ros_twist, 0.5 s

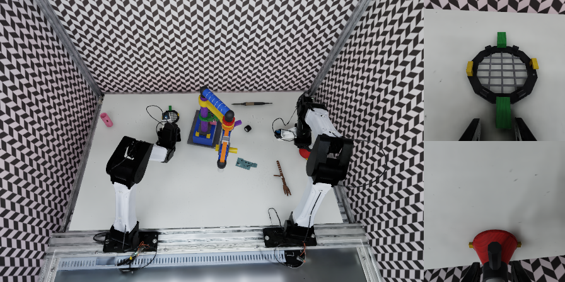R 382 -418 68, -5 -25 -97, 98 -21 1, 32. L 511 191 13, 86 11 -50, 12 -99 0, 35. Camera -92 19 943, 49 -3 -87, -3 -100 2

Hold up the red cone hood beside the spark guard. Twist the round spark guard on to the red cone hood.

right_twist: {linear: {x: -0.001, y: -0.007, z: -0.026}, angular: {x: 0.00, y: 0.00, z: 0.00}}
right_gripper: {position: 0.032}
left_twist: {linear: {x: 0.004, y: 0.000, z: -0.003}, angular: {x: 0.00, y: 0.00, z: 0.00}}
left_gripper: {position: 0.034}
